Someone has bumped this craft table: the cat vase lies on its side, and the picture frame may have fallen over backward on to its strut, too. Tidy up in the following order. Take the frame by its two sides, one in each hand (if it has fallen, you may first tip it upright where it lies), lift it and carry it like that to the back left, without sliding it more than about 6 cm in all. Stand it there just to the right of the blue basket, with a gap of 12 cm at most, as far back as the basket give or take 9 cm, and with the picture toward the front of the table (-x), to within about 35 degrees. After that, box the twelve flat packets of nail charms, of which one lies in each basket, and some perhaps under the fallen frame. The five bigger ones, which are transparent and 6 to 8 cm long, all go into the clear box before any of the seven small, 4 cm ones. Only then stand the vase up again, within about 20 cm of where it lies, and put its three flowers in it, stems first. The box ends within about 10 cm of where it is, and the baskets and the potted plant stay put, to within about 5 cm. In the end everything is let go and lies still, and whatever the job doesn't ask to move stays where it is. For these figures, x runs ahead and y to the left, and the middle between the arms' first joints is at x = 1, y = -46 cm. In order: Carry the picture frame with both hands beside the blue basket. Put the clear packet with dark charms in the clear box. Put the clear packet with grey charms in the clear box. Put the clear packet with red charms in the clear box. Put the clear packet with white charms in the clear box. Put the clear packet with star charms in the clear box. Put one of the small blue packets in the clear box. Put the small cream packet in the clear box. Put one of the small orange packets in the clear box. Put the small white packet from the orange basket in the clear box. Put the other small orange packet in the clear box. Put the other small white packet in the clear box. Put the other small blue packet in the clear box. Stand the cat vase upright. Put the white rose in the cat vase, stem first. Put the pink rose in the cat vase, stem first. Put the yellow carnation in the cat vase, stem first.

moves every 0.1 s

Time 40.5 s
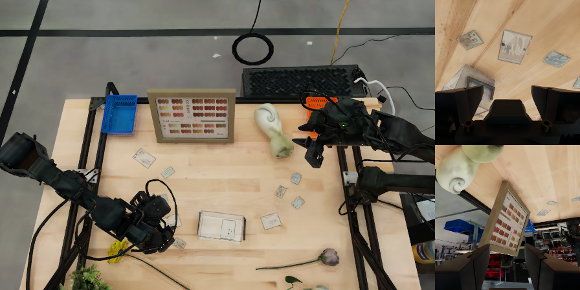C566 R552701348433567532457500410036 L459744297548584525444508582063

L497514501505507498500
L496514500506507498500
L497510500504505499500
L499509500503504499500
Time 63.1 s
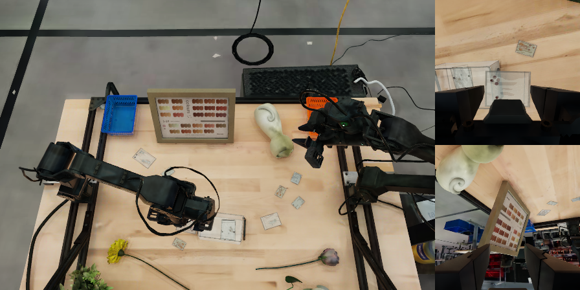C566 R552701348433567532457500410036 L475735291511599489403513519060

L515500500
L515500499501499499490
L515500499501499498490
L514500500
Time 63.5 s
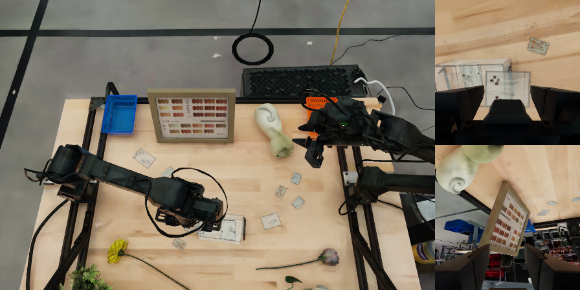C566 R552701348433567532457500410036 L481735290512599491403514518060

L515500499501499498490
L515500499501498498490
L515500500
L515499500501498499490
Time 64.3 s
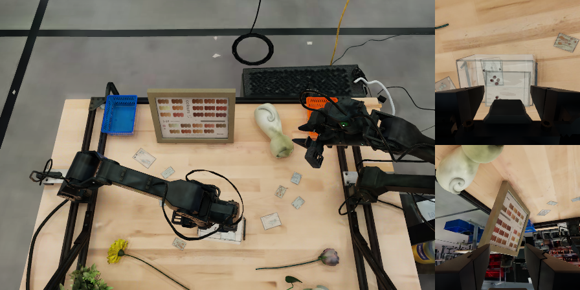C566 R552701348433567532457500410036 L492736290516598494403517515060

L516500500501498498490
L514500500
L513504499501499499490
L513506499
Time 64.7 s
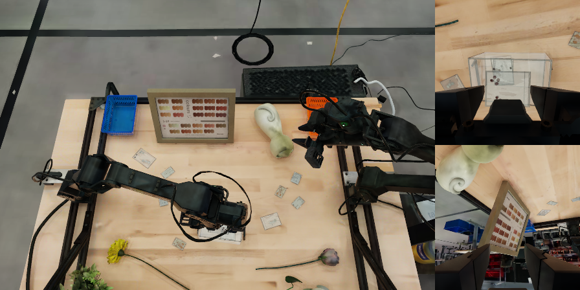C566 R552701348433567532457500410036 L498737290518598496403518514060

L512509500501499499490
L513508499501498498490
L510507499
L505509500
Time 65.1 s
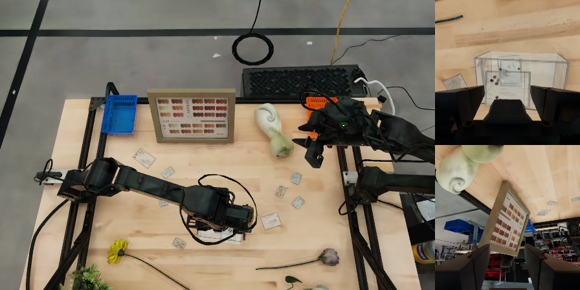C566 R552701348433567532457500410036 L502740290519598497403520512060

L502511500
L500513500
L500511499
L501510500
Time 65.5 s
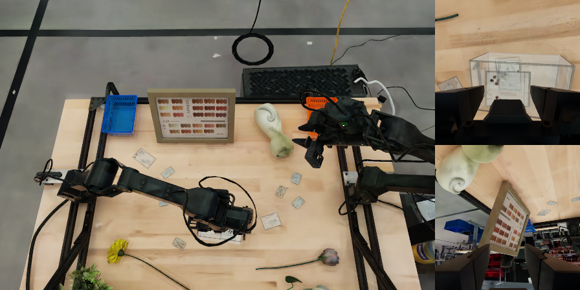C566 R552701348433567532457500410036 L502745290519598497403520512060

L501509500
L500508500
L500505500
L500505500
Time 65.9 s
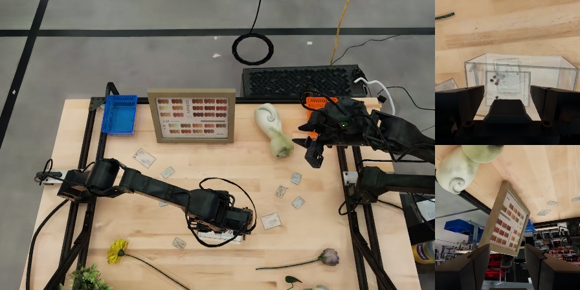C566 R552701348433567532457500410036 L502747290519598497403520512060

L500505500
L500506500
L500505500
L500505500
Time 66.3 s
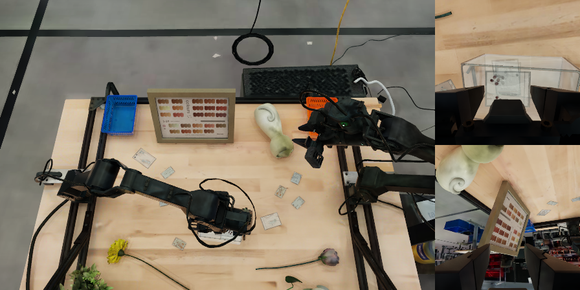C566 R552701348433567532457500410036 L502749290519598497403520512060

L500505500
L500505500
L500506500
L501505500
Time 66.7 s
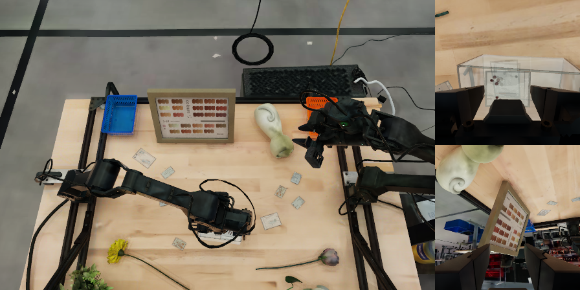C566 R552701348433567532457500410036 L502751290519598497403520512060

L501505500
L500505500
L499505499
L500505500
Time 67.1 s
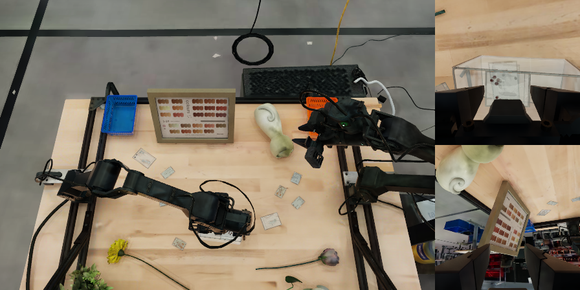C566 R552701348433567532457500410036 L502753290519598497403520512060

L500503500
hold
hold
hold
hold
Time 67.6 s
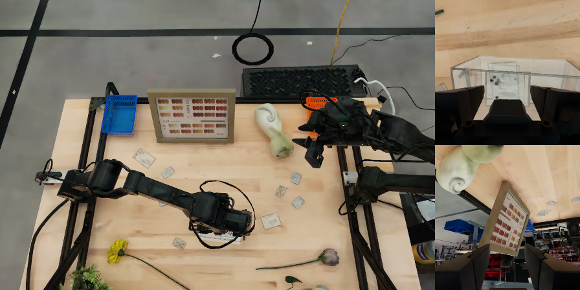C566 R552701348433567532457500410036 L502754290519598497403520512060

R500503498500499500536 L500494500500500500514
R499506496500498499536 L500488500500500500507
R499506495500498499523 L501484500500500499505
R499505495500497500505 L500484499
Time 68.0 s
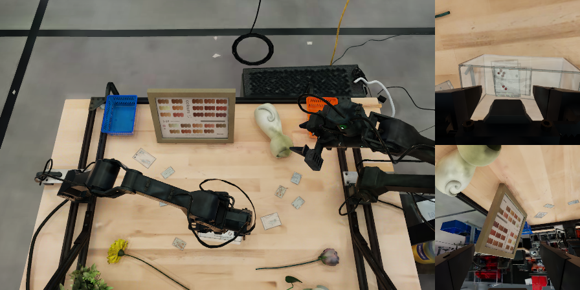C566 R552703346433568530459500409071 L502750290520598497403520512067

R498505495 L500484500
R499504496500498500500 L500487500
R499505495 L498488501
R499506495500498499500 L496487502500499500500
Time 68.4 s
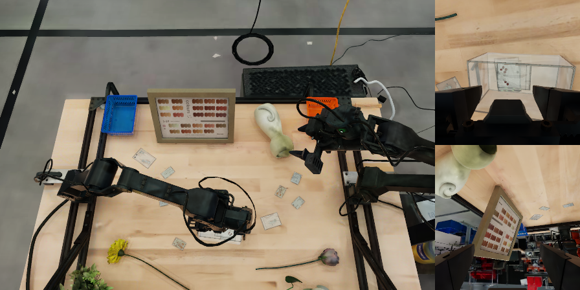C566 R552705344432568528462500407071 L502745290520598497403520512067

R498507494500497499500 L495485501499498500500
R498507494 L495485502
R498507494500497499500 L495486502499498499500
R498507493500497499500 L495485502
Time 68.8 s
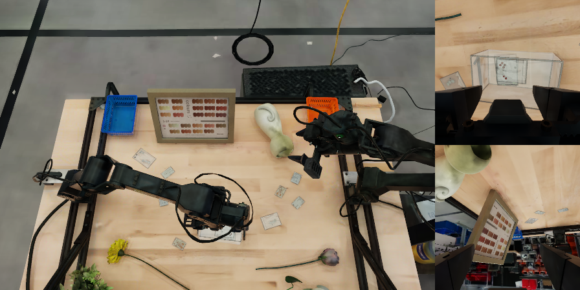C566 R551708342432569526465501406071 L500740291520598497403520510067

R499505496 L495489502500498500500
R499506494500498500500 L492494503499497500500
R498508493500497499500 L489496504499496499500
R497510492500496499500 L487497505499496499500
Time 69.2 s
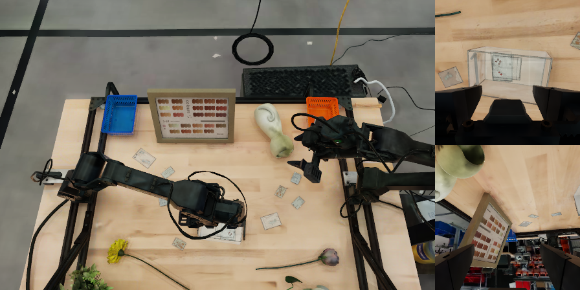C566 R550711339432569522469501405071 L496736292521598497402521506067

R498511491500496499500 L486497505499496499500
R498510492500496499500 L487496505499496499500
R498509492500497499500 L487497505498495499500
R497509492500497499500 L487498504498495500500
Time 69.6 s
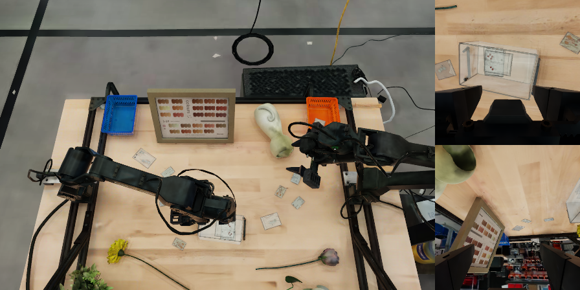C566 R549715335431570519475501403071 L491735294522597496402522500067

R497509491500496499500 L487498505499495500500
R498509492500496499500 L486497505499496499500
R498509492500497499500 L487497505499496499500
R498509492500497499500 L487498505498496499500
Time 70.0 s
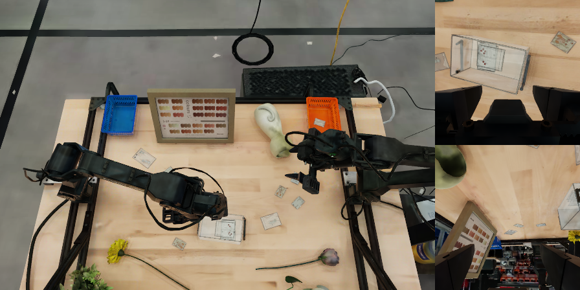C566 R549719332431571515480502402071 L485734296523597496403523494067

R497509491500496500500 L487498505498496499500
R498510492500497499500 L486498505499496499500
R498510492500497499500 L486497505499495499500
R498510492500497499500 L487498505499496500500
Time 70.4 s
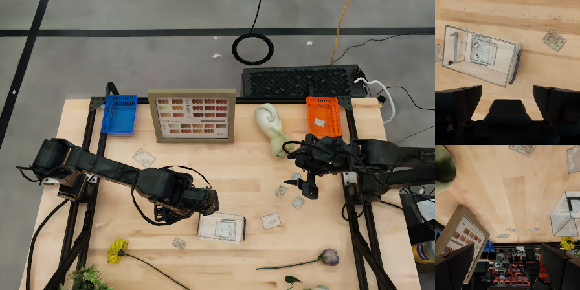C566 R548723329432572512485502401071 L480733298525597496404524487067

R497510492500496499500 L487498505499496500500
R497509492500496499500 L486498505498496499500
R498509491500496499500 L486497505498495499500
R498510490500496499500 L487497505499495499500
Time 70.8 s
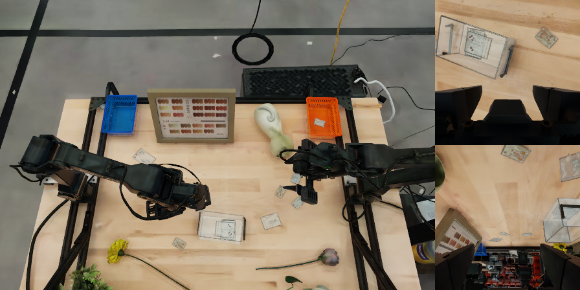C566 R547726325432573509490502401071 L475732300526597496405524481067

R498509492500497499500 L487497504499496499500
R498509492499497499500 L487498505499496499500
R497509492499497499500 L486498505499496499500
R497510492500496499500 L486498505498496500500
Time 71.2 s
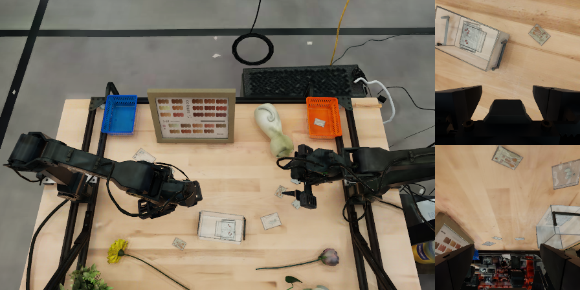C566 R546730323433574506493502400071 L470731302527596496406525477067

R497510491500496499500 L486498505498495500500
R498509492500496500500 L488498505499495499500
R498509492500497500500 L487497505499496499500
R498510492500497499500 L486498505499496499500
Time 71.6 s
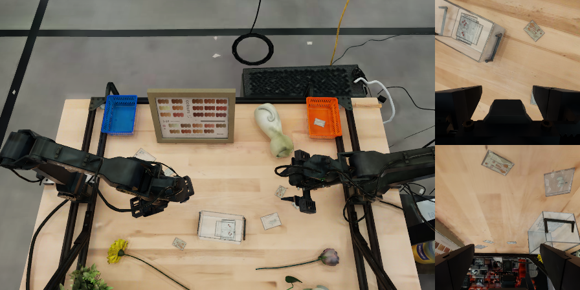C566 R545734319433574502499502400071 L465730304528596496408525470067

R497509491500496499500 L486498505498496499500
R497510492500496499500 L486498505499495500500
R498509491500496499500 L488497505499496499500
R498509491500497499500 L487498504499496499500
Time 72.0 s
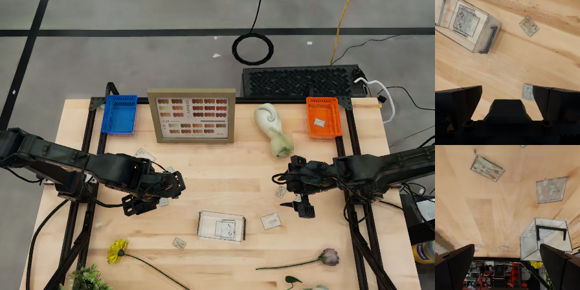C566 R544738315434575498505502400071 L459729306529596496410526464067

R498510492500497499500 L486498505498496499500
R498510492500496499500 L486498505498495499500
R498510492500496499500 L485498505499495500500
R498509491500496499500 L487498505499496500500
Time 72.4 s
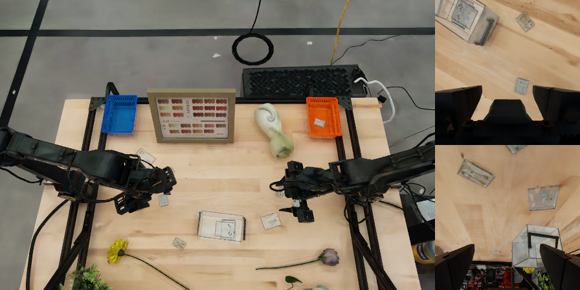C566 R543742312435576495510502401071 L453728308530595496413526458067

R498510492500497499500 L487498505499496500500
R498510492499497499500 L486498505499496499500
R497510491499496499500 L486498505499496499500
R497509491500496499500 L486498505498495499500
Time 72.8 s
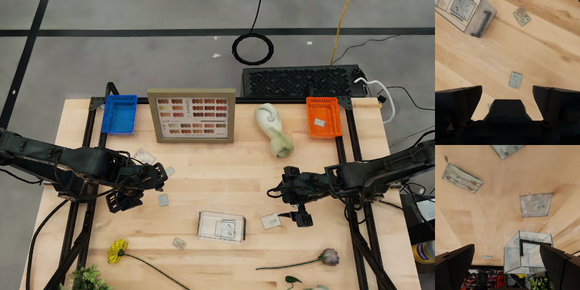C566 R543746309437577491515501401071 L448727310532595496416527453067

R498509491500496499500 L487497505498495499500
R498509492500497499500 L487498505499496499500
R498510492500497499500 L487498505499496500500
R497509491500496500500 L486498505499496500500
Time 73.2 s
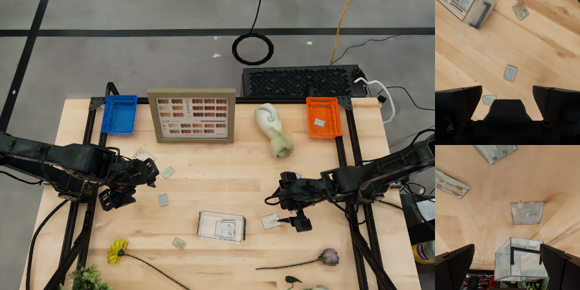C566 R542749305438578488520501402071 L443726312533594497419526448067

R498510492500496499500 L486498505498496499500
R498509492500496499500 L487498505498496499500
R499510493500497499500 L488498504499496499500
R498509494500498500500 L488498504499496499500
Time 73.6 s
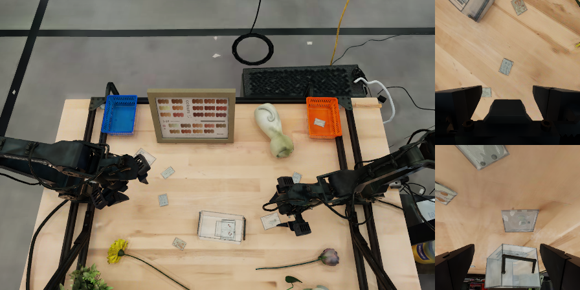C566 R541753302439578485524500403071 L437725314534594497422526443067

R498508494500498500500 L488498504499496500500
R498508495500498499500 L490498504499497500500
R498507495500498499500 L491498504499497499500
R499506496 L492499503499497499500
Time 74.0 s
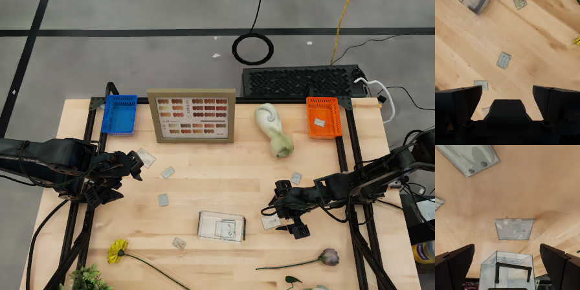C566 R541756300441579484527500404071 L433724316535594497425526440067

R498505496500498500500 L493498502
R499503498 L495499501499498500500
R499503499 L496499501
R500504499 L495500502499498500500
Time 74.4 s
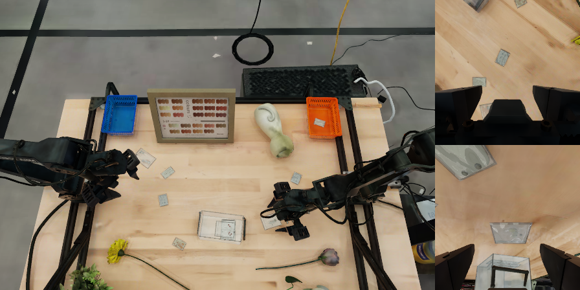C566 R540758299441579483529500404071 L432724316535594497426526438067

R500505499 L494499502
R500505500 L495499502500498500500
R499504500 L495499501
R499504500 L495499501499498499500
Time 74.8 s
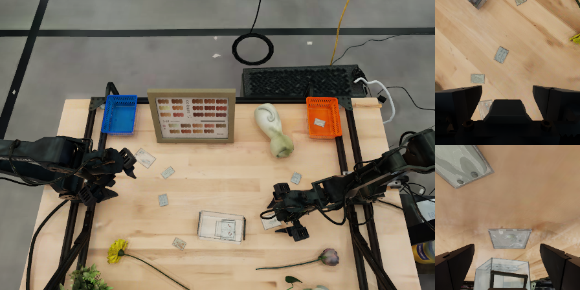C566 R540760299441579482529500404071 L429724317535593498428526436067

R500505499 L495499502
R500505499 L496499502
R501505500 L496499501499499500500
R500504500 L495499501499498500500
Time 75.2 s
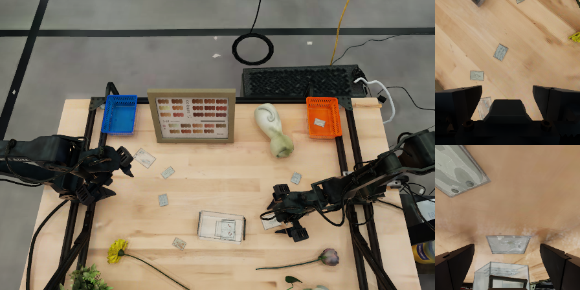C566 R540761299441579482529500404071 L427723318536593498429526434067

R499504500500499500500 L495499502
R500505500 L495500502500498500500
R501505500 L496500501
R502504500
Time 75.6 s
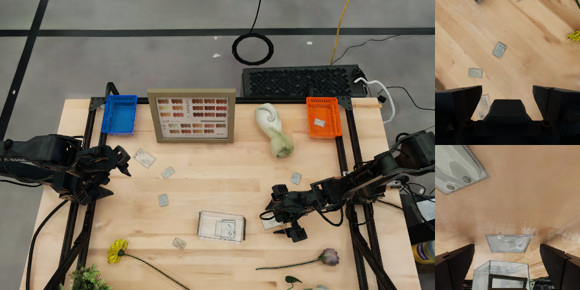C566 R539761298440577481530500405071 L426723318536593498430525433067

R503504501
R503503501
R503503501
R502503501
R503504501
R503503501
R503503500
R503503501
R503503501
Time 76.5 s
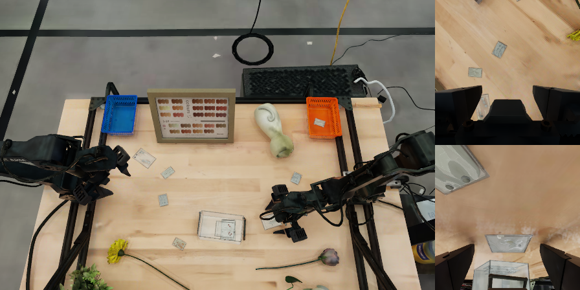C566 R539761298439577481530500405071 L426723318536593498430525433067

R503502501
R503502501
R503503501
R502502501
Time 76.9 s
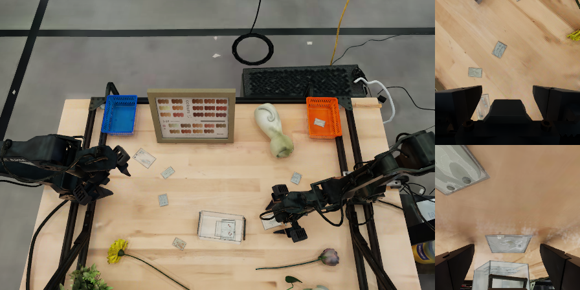C566 R539761298440578481530500405071 L426723318536593498430525433067

R502502501
R502502501
R501502500
R502503501
R502502501
R503503501
R502502501500500499460
R503503501500500498460
R502502501500500499460
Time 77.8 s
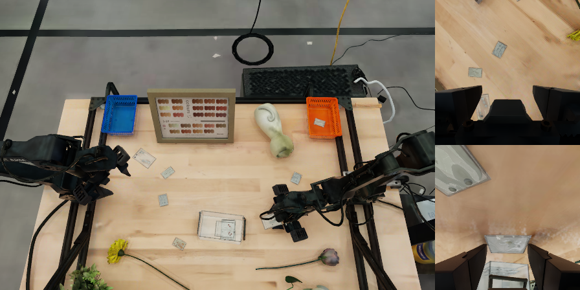C566 R540761298440578481530500405043 L426723318536593498430525433067

R501500501500500500460
R502501501500500499460
R502501501501500499460
hold
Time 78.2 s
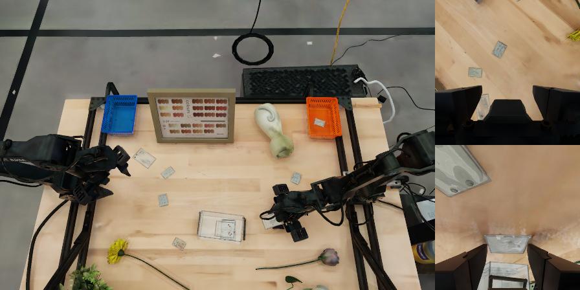C566 R540761299441578481530500405043 L426723318536593498430525433067

hold
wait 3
R500487500501497498490
R501474500502494498490
R500466500504489496490
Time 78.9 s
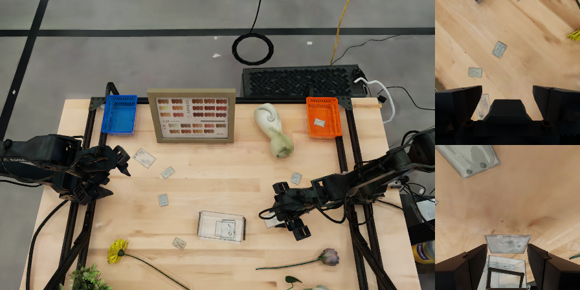C566 R541758299444581481533501406043 L426723318536593498430525433067

R499464499506485496490
R497465498506482495490
R496467498506482495490
R491471498506483496490
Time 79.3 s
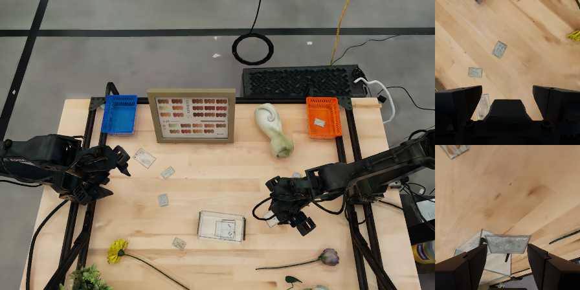C566 R539743298457587475557504418043 L426723318536593498430525433067

R488476497507483496490
R483481496506482495490
R480484496506482495490
R476489495506483495490
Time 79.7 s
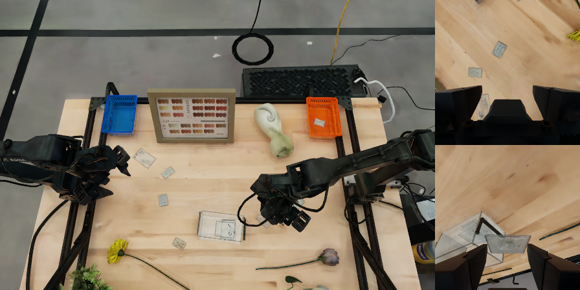C566 R532736297470591473575505435043 L426723318536593498430525433067

R473492494507483495490
R469495493506483495490
R467498493506483495490
R466499493506483495490
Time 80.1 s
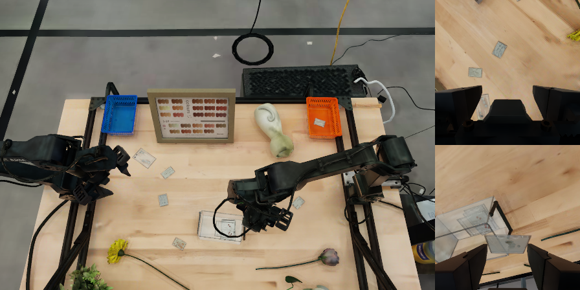C566 R520735294484595475589503455043 L426723318536593498430525433067

R466499493506483496490
R466499493506483496490
R467500494507483495490
R469506494506484496490
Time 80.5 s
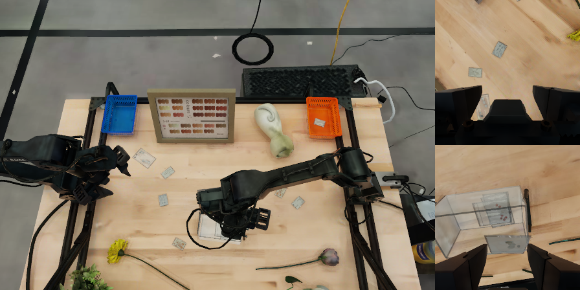C566 R507736292497598480597498477043 L426723318536593498430525433067

R472512495505486496490
R482519496503492498490
R493521499502497499490
R497520499
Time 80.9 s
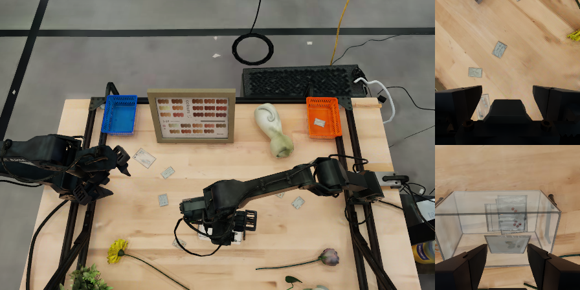C566 R502744291502599484599496487043 L426723318536593498430525433067

R498512500
R499510499
R499509499
R499509499
